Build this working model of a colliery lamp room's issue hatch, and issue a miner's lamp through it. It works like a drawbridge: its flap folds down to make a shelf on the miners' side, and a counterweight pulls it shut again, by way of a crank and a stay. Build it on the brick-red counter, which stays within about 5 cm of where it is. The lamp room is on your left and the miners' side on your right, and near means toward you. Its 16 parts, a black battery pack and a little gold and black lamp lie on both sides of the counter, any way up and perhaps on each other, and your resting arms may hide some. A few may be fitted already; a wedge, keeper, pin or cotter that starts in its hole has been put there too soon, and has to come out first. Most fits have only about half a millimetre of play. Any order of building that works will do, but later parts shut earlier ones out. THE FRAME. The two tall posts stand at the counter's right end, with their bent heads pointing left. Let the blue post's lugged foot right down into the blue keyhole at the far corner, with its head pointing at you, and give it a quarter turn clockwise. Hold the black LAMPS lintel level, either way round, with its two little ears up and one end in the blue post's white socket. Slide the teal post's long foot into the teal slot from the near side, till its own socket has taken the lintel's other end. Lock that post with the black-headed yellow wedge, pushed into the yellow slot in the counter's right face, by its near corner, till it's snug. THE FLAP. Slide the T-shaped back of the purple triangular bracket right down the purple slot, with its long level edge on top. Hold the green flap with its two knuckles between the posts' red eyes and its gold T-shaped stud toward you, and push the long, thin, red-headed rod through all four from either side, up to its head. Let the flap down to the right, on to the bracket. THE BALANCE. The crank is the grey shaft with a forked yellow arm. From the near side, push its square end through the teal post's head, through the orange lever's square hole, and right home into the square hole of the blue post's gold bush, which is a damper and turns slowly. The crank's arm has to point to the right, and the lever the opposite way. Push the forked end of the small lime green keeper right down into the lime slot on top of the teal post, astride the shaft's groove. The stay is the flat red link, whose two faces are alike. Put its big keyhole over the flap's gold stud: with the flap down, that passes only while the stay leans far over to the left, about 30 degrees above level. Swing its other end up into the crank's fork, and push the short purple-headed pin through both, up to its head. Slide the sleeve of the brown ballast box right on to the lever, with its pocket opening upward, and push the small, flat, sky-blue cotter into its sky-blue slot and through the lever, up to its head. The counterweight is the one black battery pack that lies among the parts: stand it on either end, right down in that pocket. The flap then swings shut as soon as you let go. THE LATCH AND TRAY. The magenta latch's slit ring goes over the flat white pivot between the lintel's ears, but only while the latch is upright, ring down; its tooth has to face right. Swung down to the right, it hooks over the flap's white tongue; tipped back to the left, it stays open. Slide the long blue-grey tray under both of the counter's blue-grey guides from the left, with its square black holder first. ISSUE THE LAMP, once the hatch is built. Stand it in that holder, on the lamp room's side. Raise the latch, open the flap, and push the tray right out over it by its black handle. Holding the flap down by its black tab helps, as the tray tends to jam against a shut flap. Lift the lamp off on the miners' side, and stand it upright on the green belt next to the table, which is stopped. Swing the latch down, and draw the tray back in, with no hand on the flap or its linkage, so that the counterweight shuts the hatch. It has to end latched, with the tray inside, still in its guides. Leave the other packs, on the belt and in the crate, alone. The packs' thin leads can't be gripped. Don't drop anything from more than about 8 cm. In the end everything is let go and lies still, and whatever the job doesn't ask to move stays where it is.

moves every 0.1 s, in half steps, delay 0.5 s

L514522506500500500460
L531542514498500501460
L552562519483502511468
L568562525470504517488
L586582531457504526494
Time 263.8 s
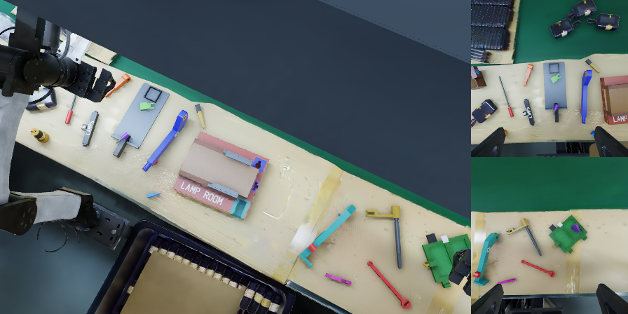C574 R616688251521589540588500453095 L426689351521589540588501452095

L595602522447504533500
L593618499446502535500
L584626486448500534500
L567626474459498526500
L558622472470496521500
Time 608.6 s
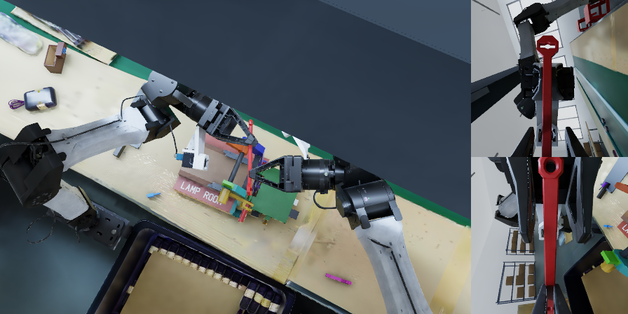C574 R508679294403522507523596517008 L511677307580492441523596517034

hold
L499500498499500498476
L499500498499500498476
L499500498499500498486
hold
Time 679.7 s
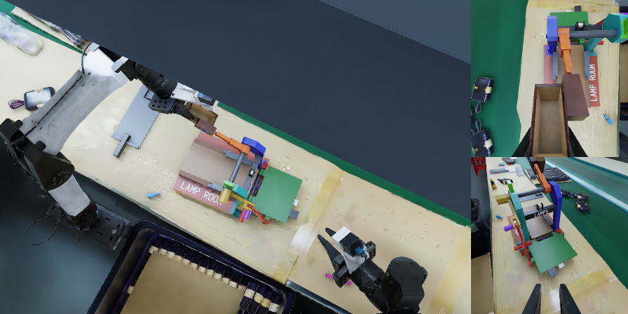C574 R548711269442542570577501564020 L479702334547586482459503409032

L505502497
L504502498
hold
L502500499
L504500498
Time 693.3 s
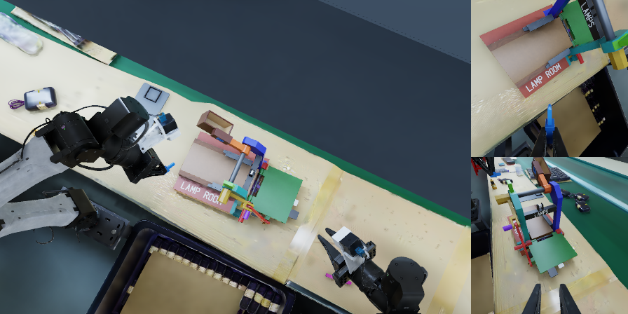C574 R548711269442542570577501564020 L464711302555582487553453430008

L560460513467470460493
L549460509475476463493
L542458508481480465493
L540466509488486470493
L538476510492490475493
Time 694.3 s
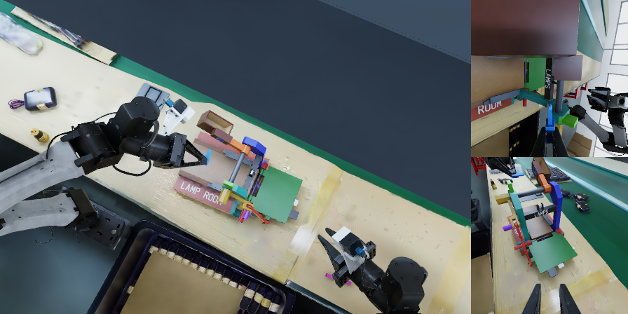C574 R548711269442542570577501564020 L486708307585552489550415486008

L511464508506504486493
L509466509505504488493
L508468507505502488493
L508472507506502490493
L506478504505502493493
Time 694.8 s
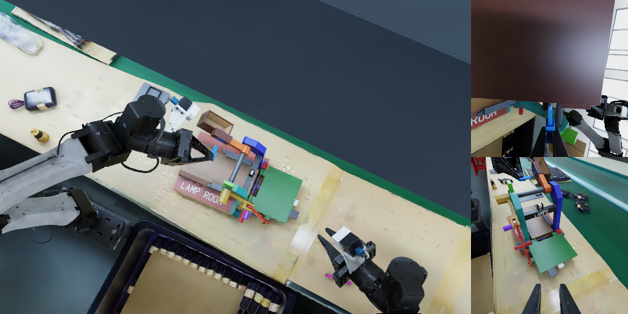C574 R548711269442542570577501564020 L489710310586551490550414489008

L504486503
L501494502
hold
hold
hold
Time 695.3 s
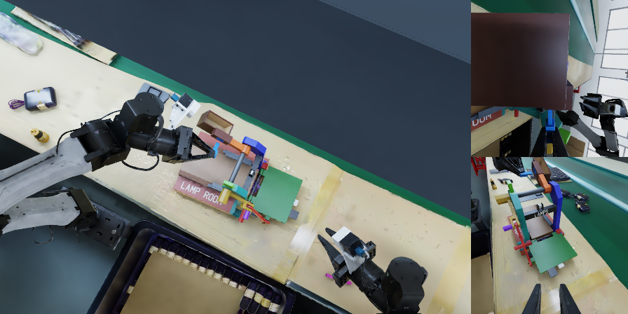C574 R548711269442542570577501564020 L490707311588547490546412487008

L501504502
L504506505
L504506505
L504506503
L502504504
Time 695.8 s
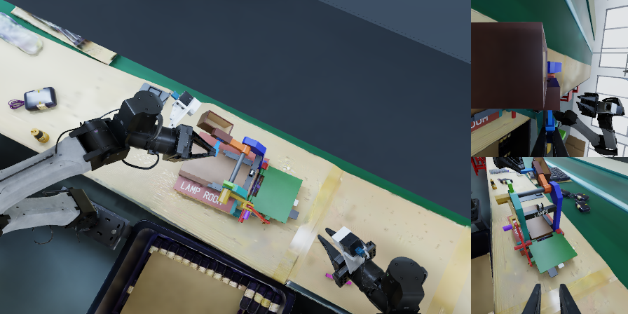C574 R548711269442542570577501564020 L490705311588546490545412486008

L501504502
L502504504
L504504503
L502504504
L502500504
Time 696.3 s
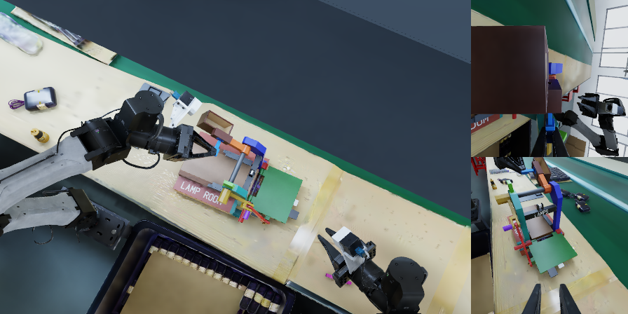C574 R548711269442542570577501564020 L490706312588546490545412486008

L502498504
L502498504
hold
L501500502
L501500502
hold
L502500504
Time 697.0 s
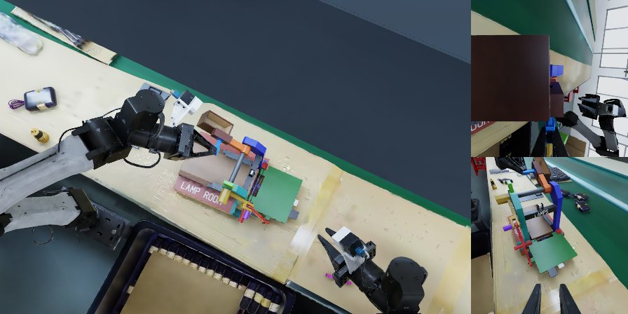C574 R548711269442542570577501564020 L490706312588546490545412486008

hold
L504500503
L503498501
L504498505
L504498507
L505500511
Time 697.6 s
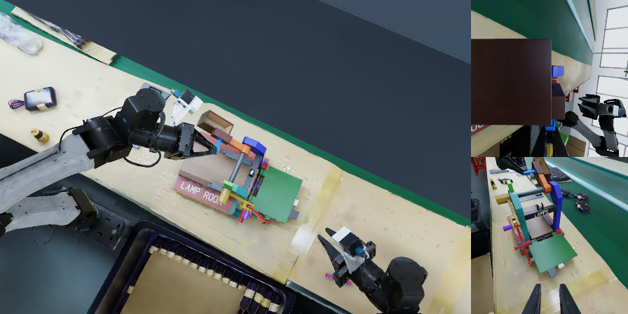C574 R548711269442542570577501564020 L491707313588546490545412486008

L503502512
L502502508
hold
hold
hold
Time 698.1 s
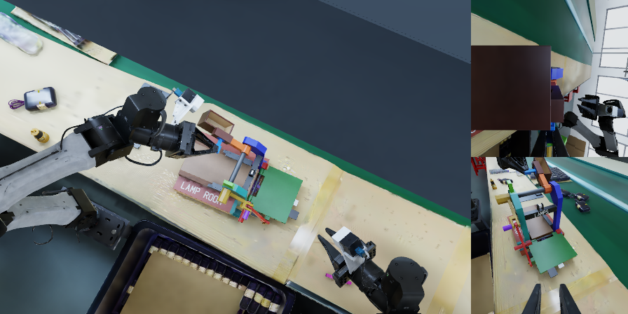C574 R548711269442542570577501564020 L491706314588546490545412486008

hold
hold
L503500505
L503500512501498497493
L503502512
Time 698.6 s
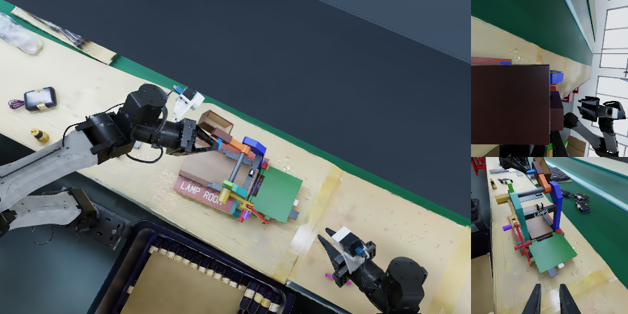C574 R548711269442542570577501564020 L492706315588546490545412486008

L503502512
L504504513
L503502512
L504502507
L501500506
L501502506
L501502506
L501502506
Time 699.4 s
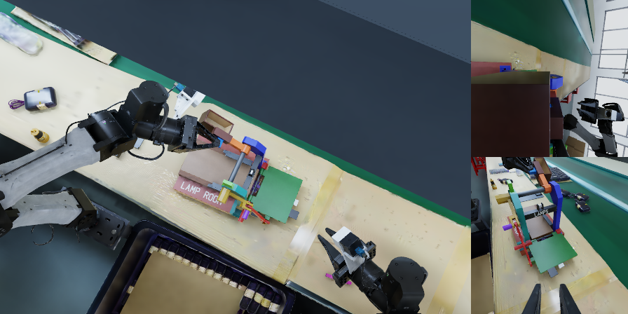C574 R548711269442542570577501564020 L492707317589545490544411486008

L501502506
L501502506
L500502504
L500502504
L500502504
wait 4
R509512487493494490500 L498502501500500500516
R519524475487486482500 L500502500500500500516
R529540459479476470515 L499502498500500500513
R532552447473468462515 L501500493
R532574429465458455509 L490494494
R535590416460454450500 L479490494
R538604408457450448500 L462482496
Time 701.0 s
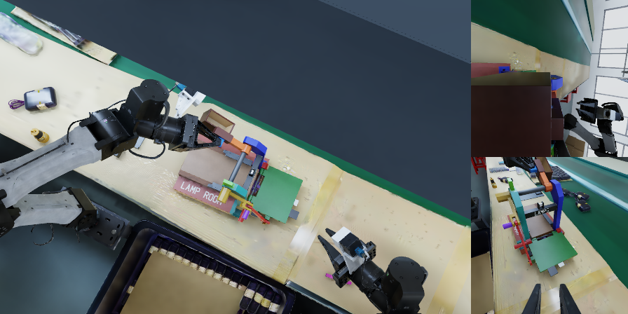C574 R549712268443545569577500564020 L493707318589545491544411486022

R542612404456450446500 L449474496
R541606411460454450500 L442468490506508499500
R543596419464460453500 L441468484511512499500
R536578431471468463500 L445476474523522498500
R530570439473474468500 L448486463531530496500
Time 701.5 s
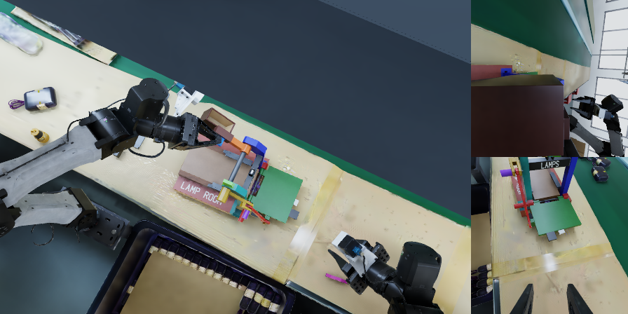C574 R557724260447571547562494578035 L491707319589545491544411486023

R524562444474480475500 L443492461545538496500
R520558450476482478500 L439498461554542496500
R518556451477484480500 L432506460560546495500
R517554454478484482500 L430510456564550495500
R512540461482488486500 L431518454566554494500
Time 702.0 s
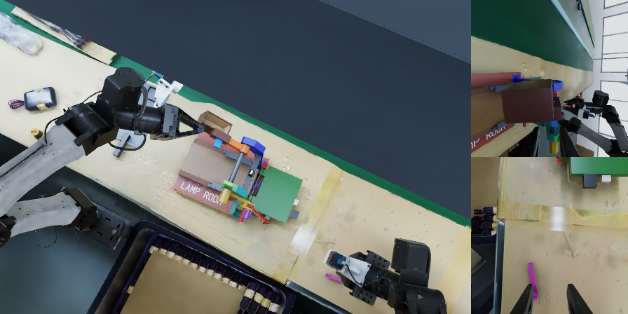C574 R564740251461589523542495591035 L481702324589545498543413475023

R507526468487492491500 L432522451566556494500
R500514473489494496500 L434528447566556494500
R498512474490494498500 L435528445567556492500
R497510475490496498500 L439526443566556490500
R496510473488496499500 L443524443563556487500
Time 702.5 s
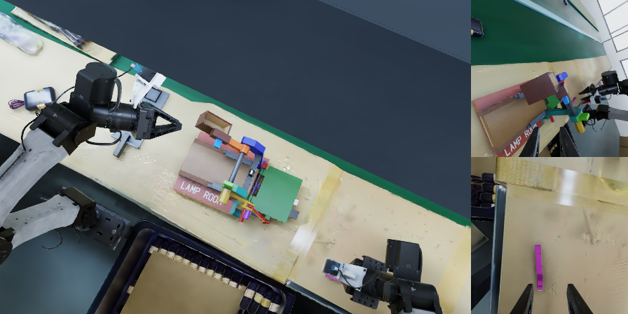C574 R568748246471595513535498594035 L468700326589545502535432435023

R497510475489498501500 L453522445554552487500
R498506481491498500500 L463518447544548485500
R497504486494498501500 L470508448540542483500
R498502492 L475500450538538482500
R498502496 L489490454524530481500
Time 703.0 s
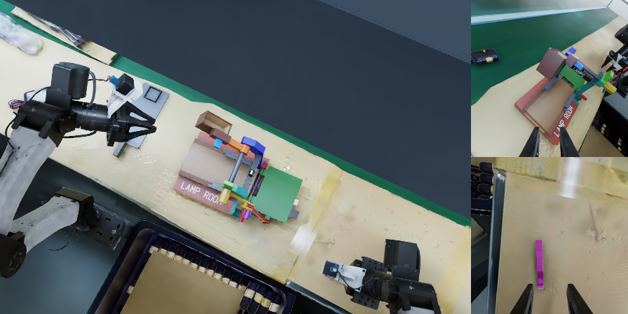C574 R568749245473595512533498594035 L454705326589546502517471406023

L503484456509522482500
L511478459498514483500
L512474465491508482500
L513474467488504484500
L514474469485504483500
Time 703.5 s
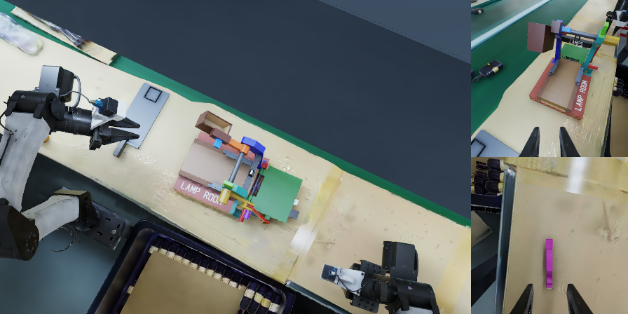C574 R568750243472596508532501595035 L445712325588547498497501400023

L511478472484502486500
L509482478488502488500
L506488484489500492500
L504492489494500496500
L501498493
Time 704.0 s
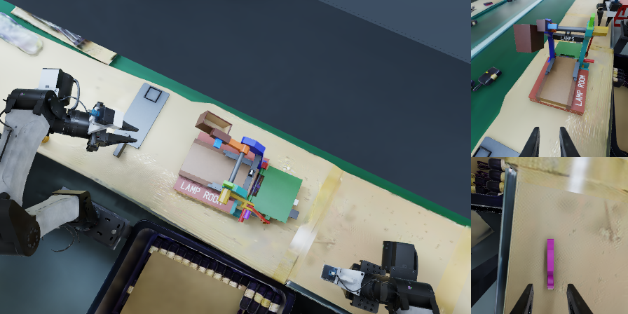C574 R568750243472596508532502595035 L445711323589545495491506401023

hold
hold
L500504500
L500504500
L500504500
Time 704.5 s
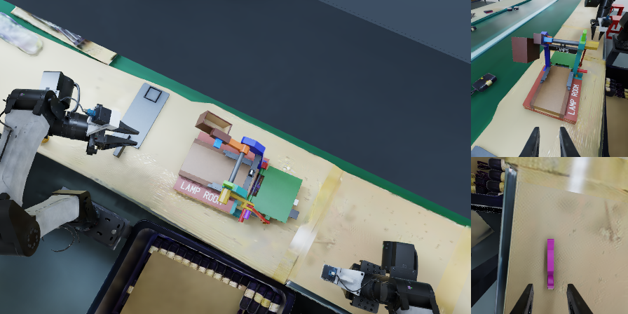C574 R568750243472596508532502595035 L446708320591540492491501400023

L500504500
L499504503
L499504503
L499504503
L498504501
L498504501
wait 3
R496510502
R492520502
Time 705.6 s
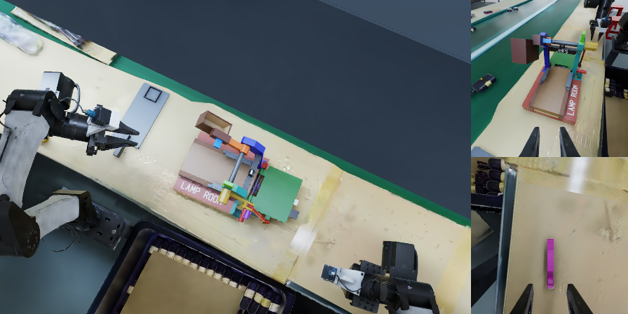C574 R568750243472596508532501595035 L446708320591540492491501400023

R488528503
R490530507
R493526512
R495522513504506500500
R495518513504506500500
R497516512504506500500
R496514511
R498510510
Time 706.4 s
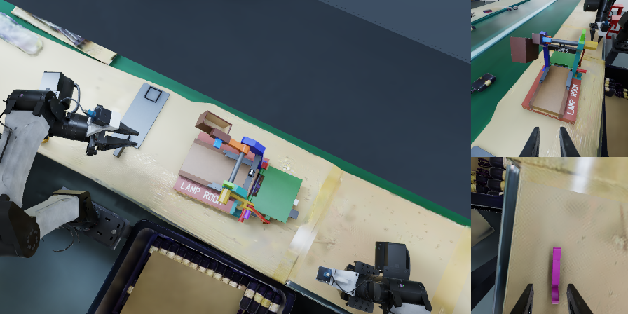C574 R566756242472596506530503595035 L446709320591540492490501400023

R500504509
R501502506
R500500504
hold
hold
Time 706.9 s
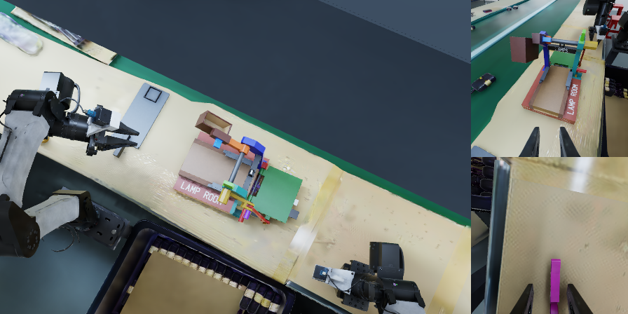C574 R565759243472596507530502595035 L446709320591541492490501400023

hold
R501500502500502500464
R501500502500500500464
R500500500500500500485
R500500500500500500493
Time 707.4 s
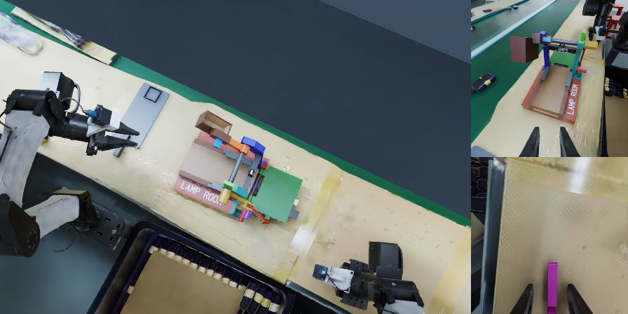C574 R565759244472596508531501595035 L446709320591541492490501400023

R500498500500500500493
R500500500500500500493
hold
hold
hold
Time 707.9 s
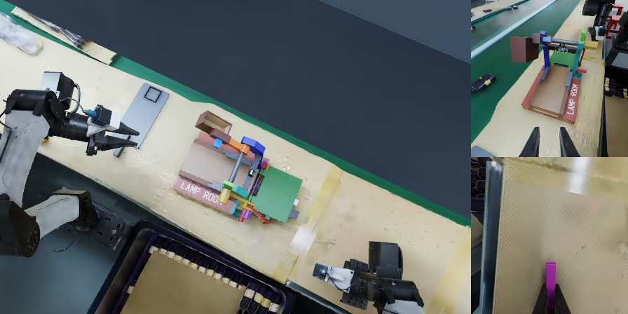C574 R565759244472596508532501595008 L446709320591541492490501400023

hold
R500474500
R500450500
R499422503
R498406505
R491392504
R485384501
R467368514499502516493
R455358526504504531493
R434362543508504549493
R415372559511502559493
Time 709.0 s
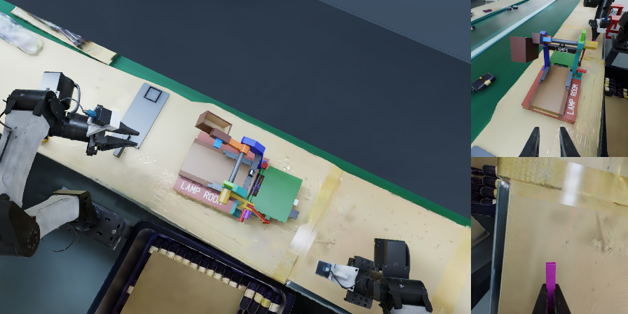C574 R565747246472595511532498595008 L446709320591541492490501400023

R399390576512502565493
R388396590515502568493
R380408605521502570493
R380412619525504570493
R388422621528506566493
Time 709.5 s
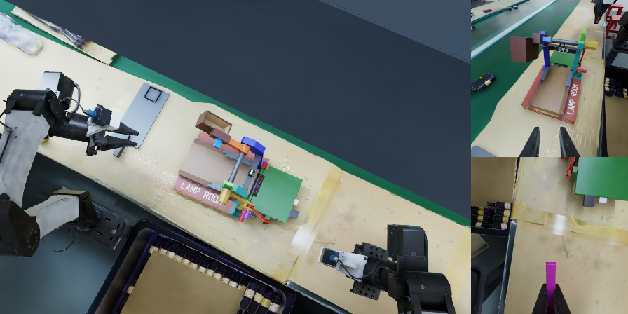C574 R557720256457588519533496594008 L446709320591541492490501400023

R397426622529506564493
R409436611531506558493
R418448600529504555493
R428454591526504549493
R435454585527502547493
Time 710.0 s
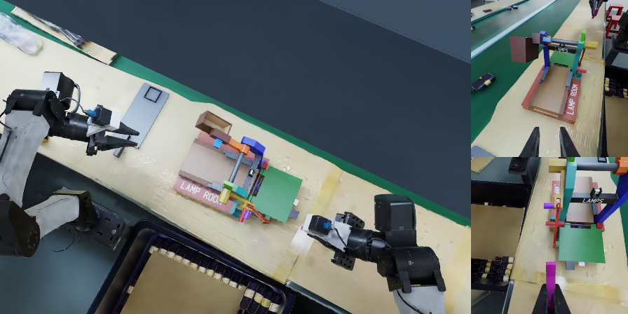C574 R536709273428565525534503594008 L446709320591541492490501400023

R448452572528502540493
R459454558528502535493
R467456547526502530493
R473460540525502528493
R475466536523502524493
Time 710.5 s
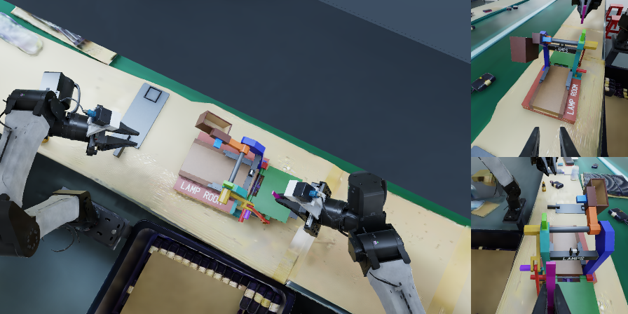C574 R521706290414538533537505593008 L446709320591541492490501400023

R479470530522502523493
R482472527520502519493
R485472523520502519493
R486474522518502518493
R487478520517502516493
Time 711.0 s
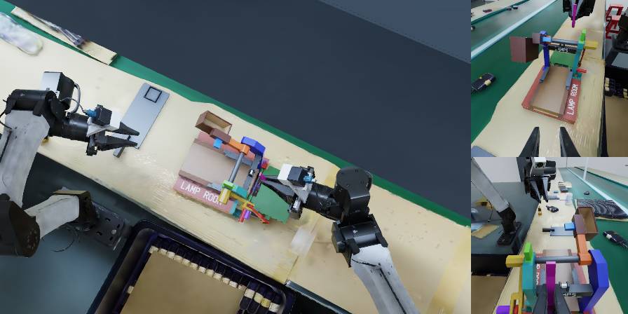C574 R514704298409521536538505592008 L446709320591541492490501400023

R489480519517502516493
R489482519517502516493
R485492523515502513493
R480504528514504511493
R485512523514504506493
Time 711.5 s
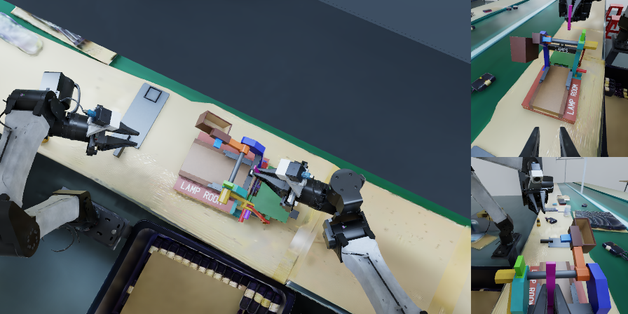C574 R511704301408511537538504592008 L446709320591541492490501400023

R493516521514506506493
R500498518516506506493
R504488513515506504493
R503484512512506503493
R505486511511506504493
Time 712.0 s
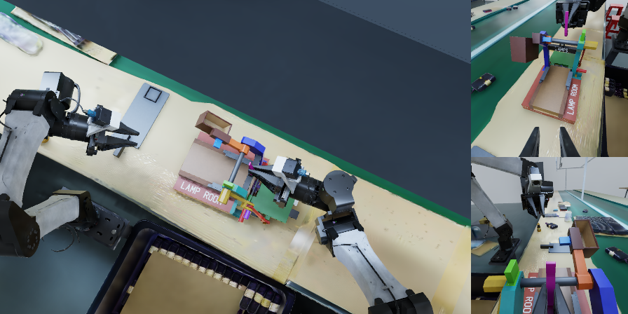C574 R508709304407506536536506593008 L446709320591541492490501400023

R505486511511506504493
R505488511510506502493
R505492511507506501493
R504496509504506500493
R504498507
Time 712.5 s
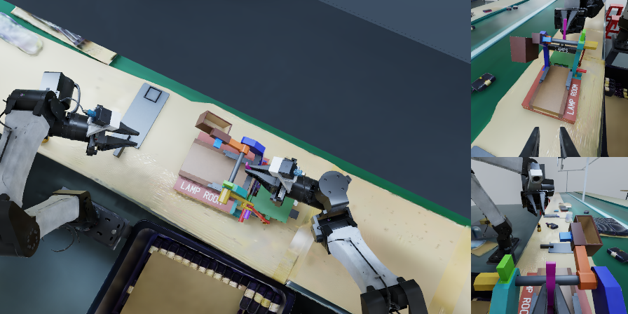C574 R507710304407504536536504593008 L446709320591541492490501400023

R502500504
hold
hold
hold
hold
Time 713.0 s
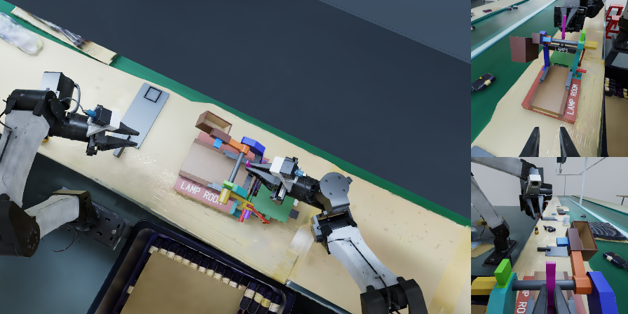C574 R508708305408501538538501592008 L446709320591541492490501400023

R499504498
R499508498500498496493
R497510499
R497512499497498495493
R497508499
R497506499
R497506499
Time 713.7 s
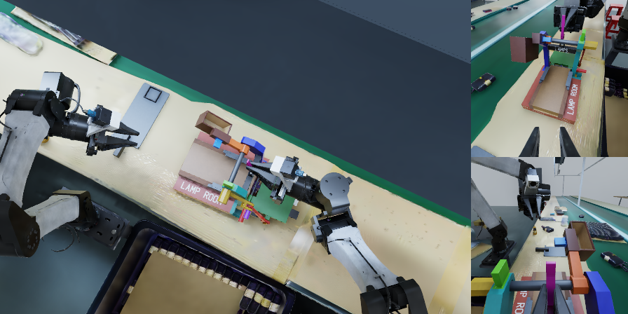C574 R508709306408501539539500592008 L446709320591541492490501400023

R497506499
R497508499
R497510499
R497510499
R497508499
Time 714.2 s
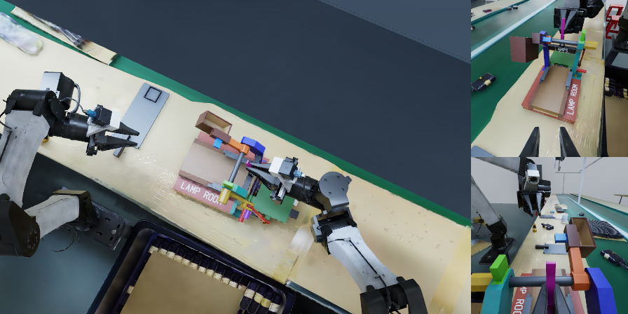C574 R508710306408503539539500592008 L446709320591541492490501400023

R499506498
R503504496
R505504496
R505502496
R505500496
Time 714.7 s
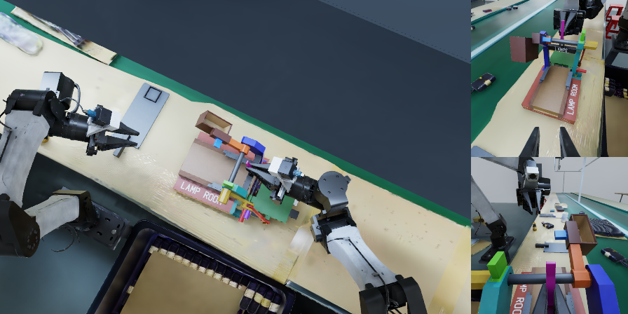C574 R508712306408504539539500592008 L446709320591541492490501400023

R505498496
R505496496
R503494496
R502496499
R499496498
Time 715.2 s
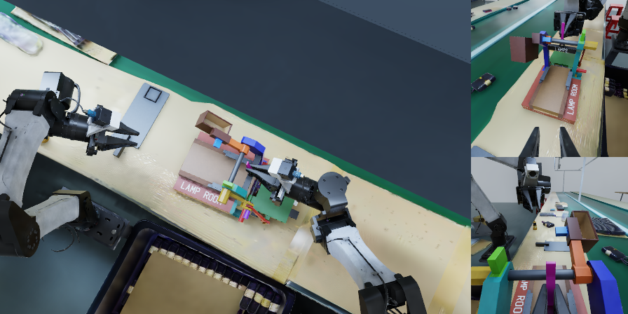C574 R508713305408505539539501592008 L446709320591541492490501400023

R497498499
R496500500
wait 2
R501496502
R500494500
R500496500
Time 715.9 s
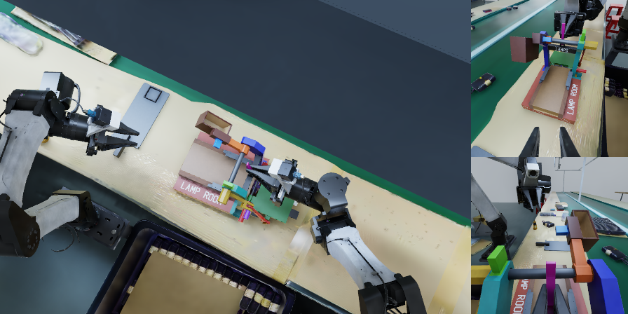C574 R508713305408505539539501592008 L446709320591541492490501400023

R500496500
hold
hold
hold
hold
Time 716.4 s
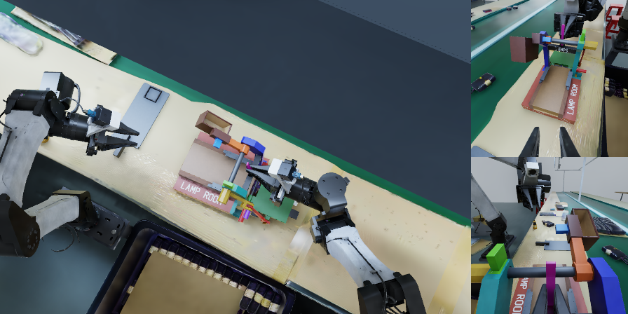C574 R508714305408505539539501592008 L446709320591541492490501400023

R500504500
R500510500499500498493
R500512500
R500508500
R500506500
R500506500
R500506500
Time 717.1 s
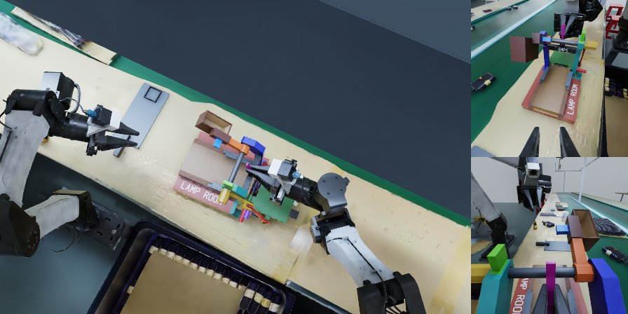C574 R508714305408504538538500592008 L446709320591541492490501400023

R503506501
R503506501
R500506500
R500506500
R500506500
R503506501
R500506500
R500506500
R500506500
R500506500
R500506500
R500506500
R502506499
R502506499
R500506500
R499506498
R499506498
R500506500
R502506499
R502504499
R500504500
R497504499494500492493
R496502502492500484493
R496502502489500477493
R497502504486502471493
R496504502485504469493
R496504502484506468493
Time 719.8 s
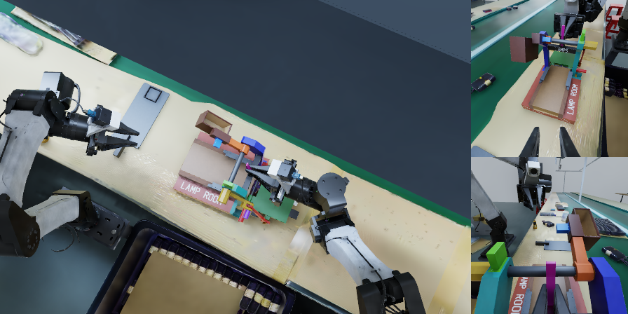C574 R508714305408504538538499592008 L446709320591541492490501400023

R496504502484506468493
R496504502486506467493
R498504501486506467493
R498504501488506466493
R498504501488506466493
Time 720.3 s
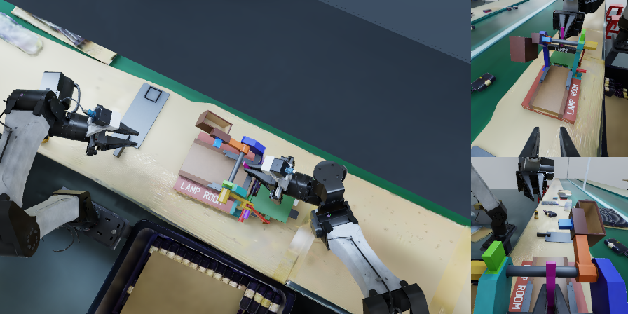C574 R506715306409519536536500593008 L446709320591541492490501400023

R498502501490506467493
R500502500494504474493
R502500499497504484493
R502498499500502491493
hold
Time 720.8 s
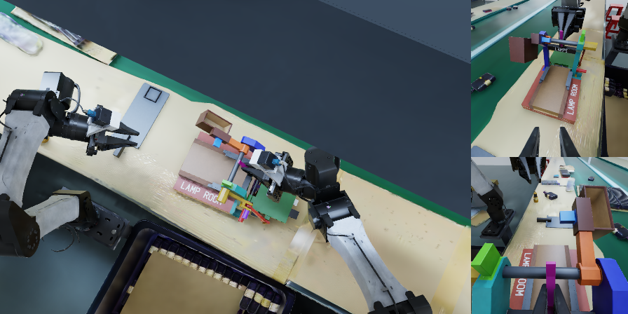C574 R505716307414538534537502593008 L446709320591541492490501400023

R499496498
R500496500
R500496500
R500496500
R500496500
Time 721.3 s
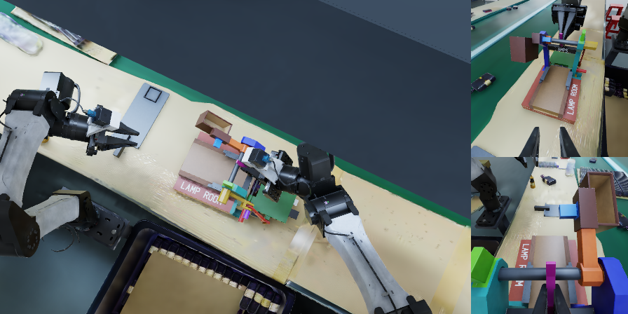C574 R505716307418547533538500592008 L446709320591541492490501400023

R500496500
R500496500
R500496500
R500496500
R500496500
